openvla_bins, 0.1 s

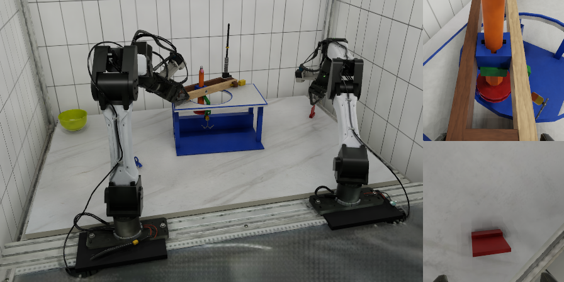R 421 -171 1535, -14 69 71, 54 -55 64, 65. L -105 -158 1276, 62 20 76, 65 40 -64, 63. Camera 685, 0 -87 -49

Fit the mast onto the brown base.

128 128 128 128 128 128 185 127 126 131 128 137 133 62
